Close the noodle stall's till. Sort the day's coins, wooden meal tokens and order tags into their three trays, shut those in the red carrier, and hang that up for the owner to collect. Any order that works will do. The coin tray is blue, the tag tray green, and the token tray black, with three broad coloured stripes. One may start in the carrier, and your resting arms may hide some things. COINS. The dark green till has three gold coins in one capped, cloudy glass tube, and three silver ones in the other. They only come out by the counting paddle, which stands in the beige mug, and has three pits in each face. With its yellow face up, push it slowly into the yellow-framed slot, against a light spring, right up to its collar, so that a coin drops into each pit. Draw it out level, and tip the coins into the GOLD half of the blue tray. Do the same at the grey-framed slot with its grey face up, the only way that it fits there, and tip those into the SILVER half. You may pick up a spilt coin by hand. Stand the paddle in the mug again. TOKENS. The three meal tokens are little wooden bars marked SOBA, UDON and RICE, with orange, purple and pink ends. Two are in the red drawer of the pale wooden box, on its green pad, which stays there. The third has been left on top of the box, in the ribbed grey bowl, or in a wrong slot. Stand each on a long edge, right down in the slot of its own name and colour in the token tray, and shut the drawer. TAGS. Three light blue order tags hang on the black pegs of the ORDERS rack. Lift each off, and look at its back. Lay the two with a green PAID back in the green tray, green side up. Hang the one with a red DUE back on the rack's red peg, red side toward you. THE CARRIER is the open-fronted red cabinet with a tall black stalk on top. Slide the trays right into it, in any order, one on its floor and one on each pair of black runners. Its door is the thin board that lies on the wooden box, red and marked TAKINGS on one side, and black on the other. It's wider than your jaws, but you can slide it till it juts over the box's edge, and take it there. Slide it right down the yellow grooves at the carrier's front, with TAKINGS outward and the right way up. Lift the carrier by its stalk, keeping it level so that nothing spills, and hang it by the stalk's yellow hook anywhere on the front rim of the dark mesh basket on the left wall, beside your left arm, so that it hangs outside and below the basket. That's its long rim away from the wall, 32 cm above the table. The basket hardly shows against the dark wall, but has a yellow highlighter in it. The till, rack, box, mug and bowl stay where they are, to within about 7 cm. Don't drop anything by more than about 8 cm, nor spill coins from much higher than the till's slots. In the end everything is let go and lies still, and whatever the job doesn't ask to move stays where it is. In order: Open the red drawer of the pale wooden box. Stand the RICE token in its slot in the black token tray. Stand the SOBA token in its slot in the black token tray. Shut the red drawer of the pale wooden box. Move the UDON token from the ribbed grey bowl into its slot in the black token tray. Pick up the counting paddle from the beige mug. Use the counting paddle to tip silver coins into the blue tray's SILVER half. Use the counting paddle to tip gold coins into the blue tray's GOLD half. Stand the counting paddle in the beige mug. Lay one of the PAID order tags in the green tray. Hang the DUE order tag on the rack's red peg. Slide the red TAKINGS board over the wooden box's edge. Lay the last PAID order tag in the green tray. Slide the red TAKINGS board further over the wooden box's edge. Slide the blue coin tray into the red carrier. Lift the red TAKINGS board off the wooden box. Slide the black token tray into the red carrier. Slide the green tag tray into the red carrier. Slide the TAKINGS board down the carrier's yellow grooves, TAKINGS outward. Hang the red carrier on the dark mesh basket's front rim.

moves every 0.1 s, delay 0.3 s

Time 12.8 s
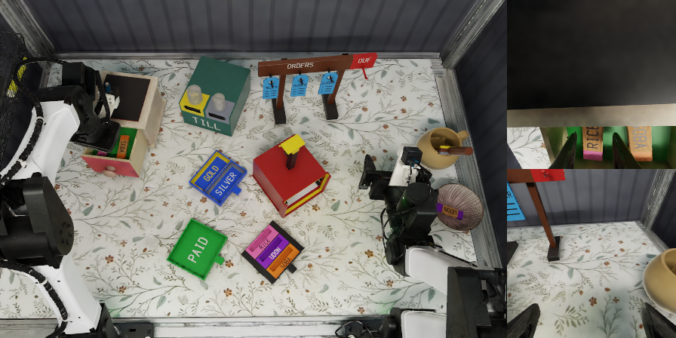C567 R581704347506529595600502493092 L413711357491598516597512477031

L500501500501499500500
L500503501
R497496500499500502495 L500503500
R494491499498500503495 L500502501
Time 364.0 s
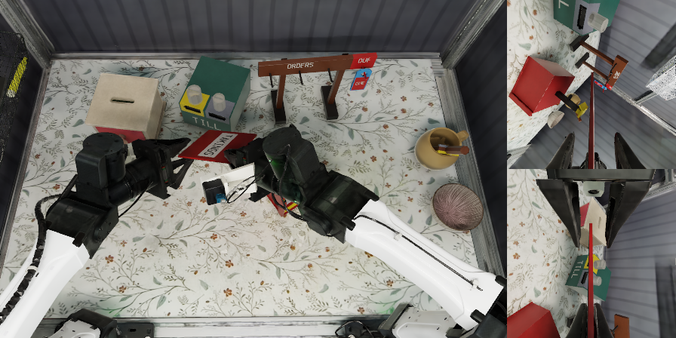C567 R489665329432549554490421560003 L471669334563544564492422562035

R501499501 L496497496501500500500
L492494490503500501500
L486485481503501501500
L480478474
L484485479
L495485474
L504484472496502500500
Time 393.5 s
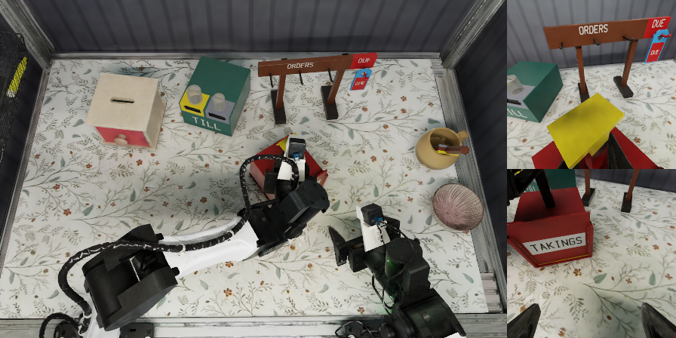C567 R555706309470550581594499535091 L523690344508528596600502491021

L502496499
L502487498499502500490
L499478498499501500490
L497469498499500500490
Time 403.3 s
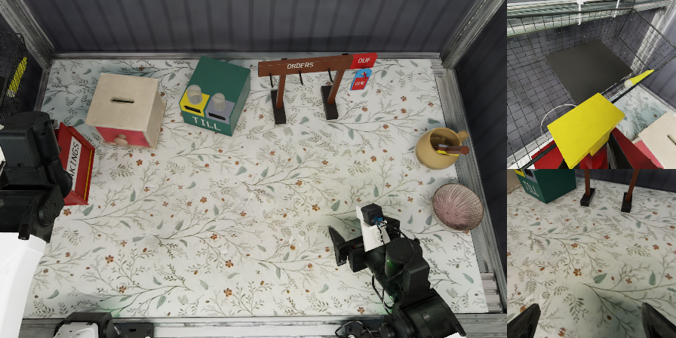C567 R555706309470550581594499535091 L392653329427540556559494581021

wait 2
L500502501
L499504502501500499490
L498507502
L497510501
L496510500
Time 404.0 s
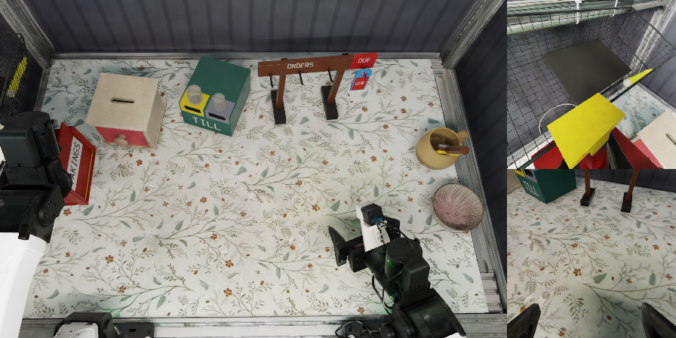C567 R555706309470550581594499535091 L393653330428540556559494580021

L496508499500500501490
L499505499501500504490
L502504499501500507490
L502502499501500510490
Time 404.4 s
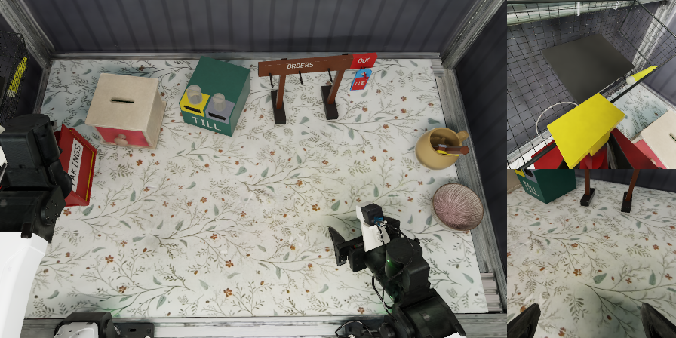C567 R555706309470550581594499535091 L391656330428541556559494581021

L501500499501499512490
L501500499501499510490
L501502498500500508490
L500502498499500505490
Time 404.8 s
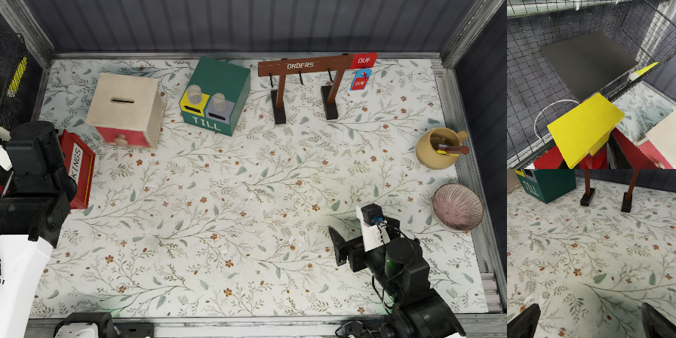C567 R555706309470550581594499535091 L391659330426537556560497580021

L498502498499500503490
L498502498
L499502498
L500502498
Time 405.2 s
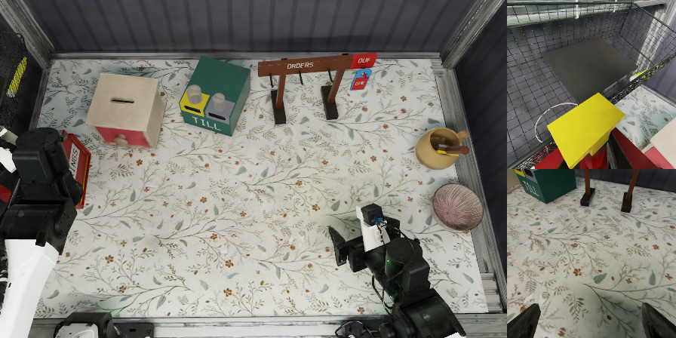C567 R555706309470550581594499535091 L391659330424532557560500580021

L500502498
L500502498
L500502498
L500502498
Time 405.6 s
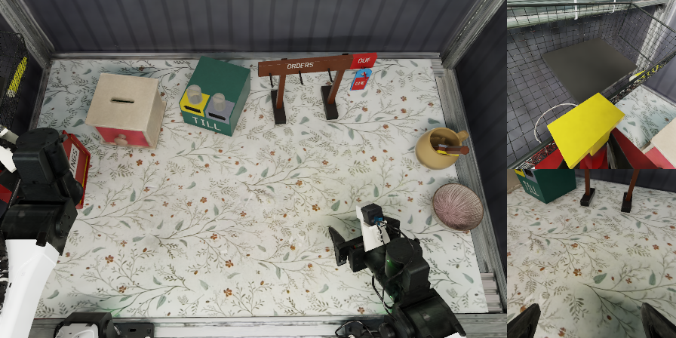C567 R555706309470550581594499535091 L391659330424531557560501580021

L500502498
L500502498
L500501499
hold
hold
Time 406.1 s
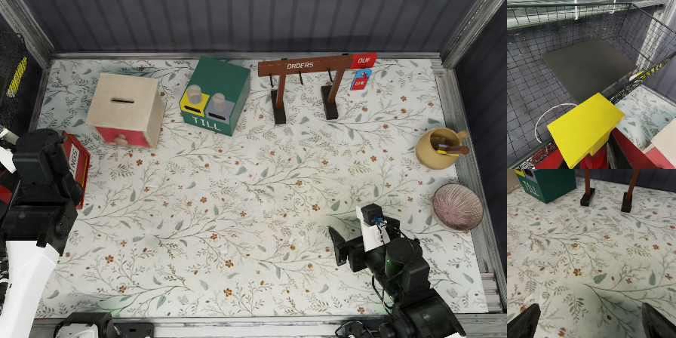C567 R555706309470550581594499535091 L391659330424531557560501580021

hold
L500501499499499500514
L500501499499499500510
L499501499499499500508
L499504499
L499504500
L499504500
L499504500
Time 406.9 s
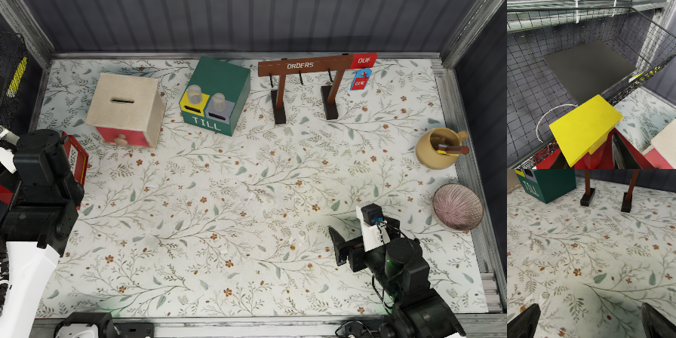C567 R555706309470550581594499535091 L391659330424530557560500580030

L504500497499500499500
L508495495500500498500
L513493491
L517492488
L523496487500501499540
L526501488498501499540
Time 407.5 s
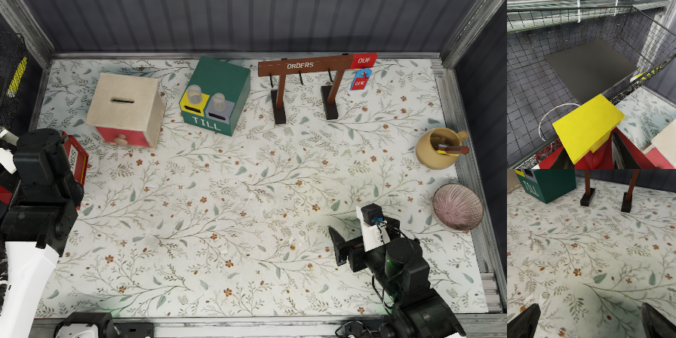C567 R555706309470550581594499535091 L391658329423530556559500581029

L534507490497501499540
L538510491496500500523
L537513493495500500513
L522514493494498500500
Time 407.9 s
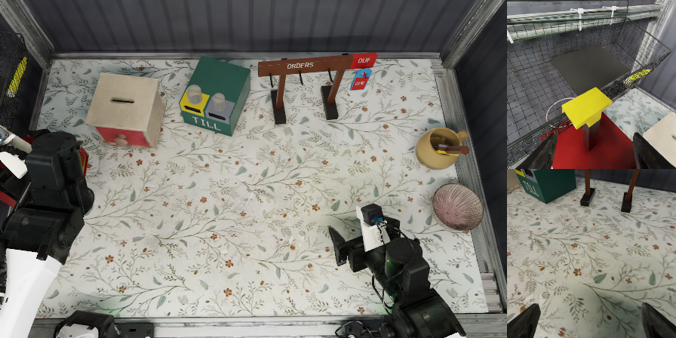C567 R555706309470550581594499535091 L398654326423528557559498580073

L516512490495498501500
L515509489496498501500
L519508491497499501500
L517509492496500501500
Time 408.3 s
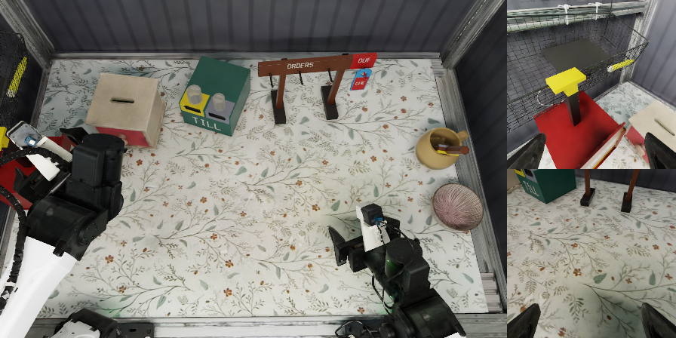C567 R555706309470550581594499535091 L409655325424529558560499580090

L513510491496499501500
L510509491496500501500
L507507493496500501500
L507508493496500501500
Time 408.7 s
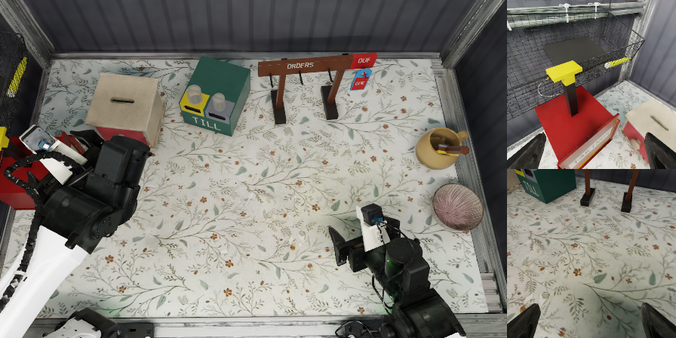C567 R555706309470550581594499535091 L414654324424529558560498580090

L508507493496500502500
L510508493495501502500
L508508493495501502500
L504507494495501502500
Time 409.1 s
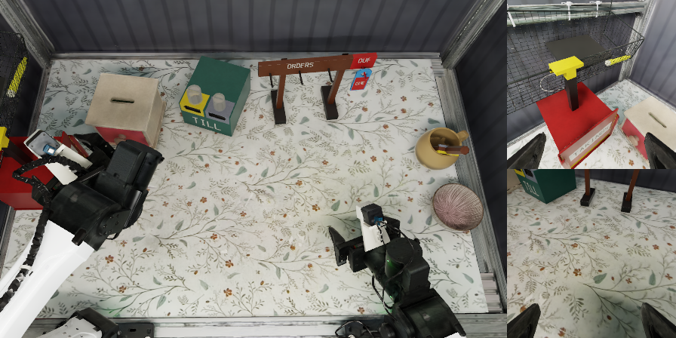C567 R555706309470550581594499535091 L416655322423529557559497581090

L502506495495500503500
L502506496495501503500
L502506497495501503500
L502506497495501503500
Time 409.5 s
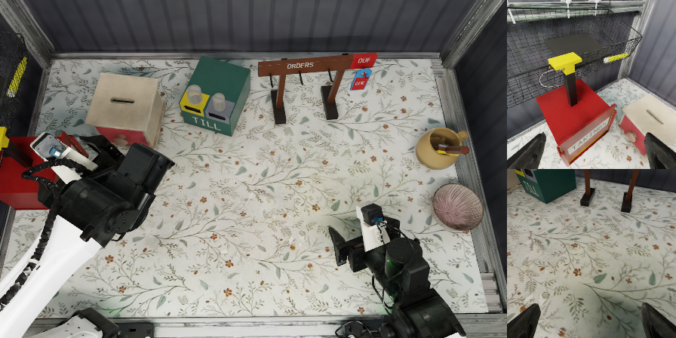C567 R555706309470550581594499535091 L418655321423530557559496581090

L502506498496501502500
L501505498496501502500
L500503499
L500503499
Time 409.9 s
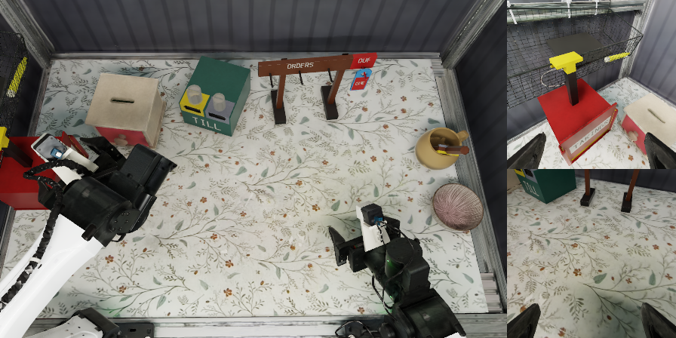C567 R555706309470550581594499535091 L419656321423530557559498581090

L500502499
L500502500
L500502500
L500502500
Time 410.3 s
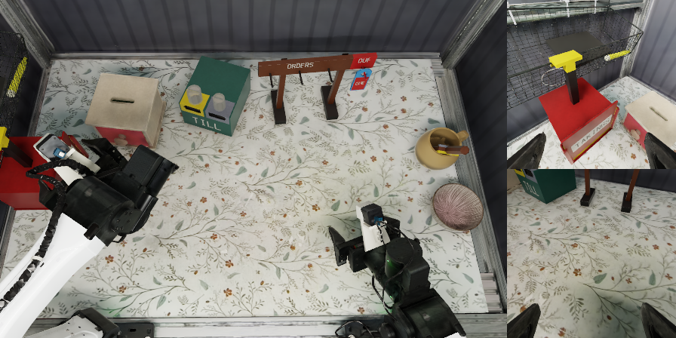C567 R555706309470550581594499535091 L419656321423530556559501581090

L500502500
hold
hold
hold
hold
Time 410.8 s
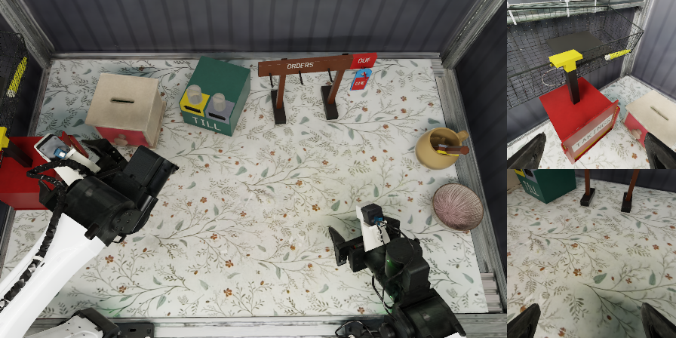C567 R555706309470550581594499535091 L419656321423530556559501581090

hold
hold
hold
hold
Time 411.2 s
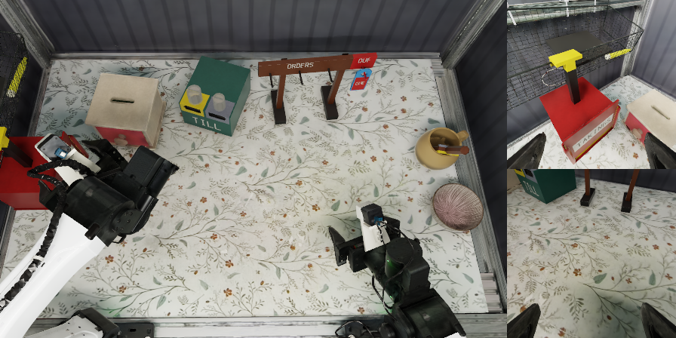C567 R555706309470550581594499535091 L419657320423530556559502580090

hold
hold
hold
hold
hold
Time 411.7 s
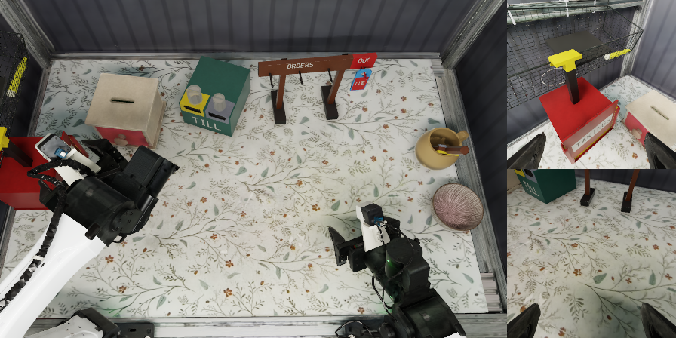C567 R555706309470550581594499535091 L419657321423530556559502580090

hold
hold
hold
hold
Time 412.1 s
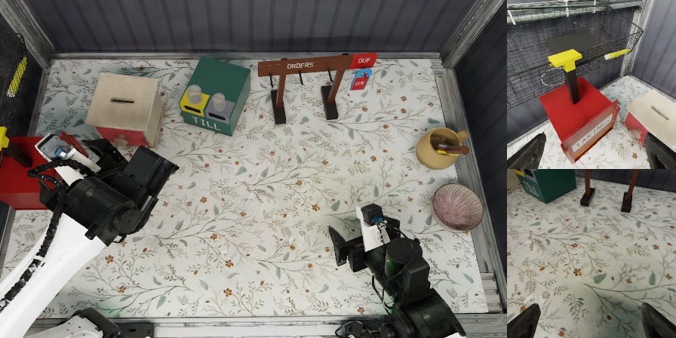C567 R555706309470550581594499535091 L419657321423530556559502580090

done
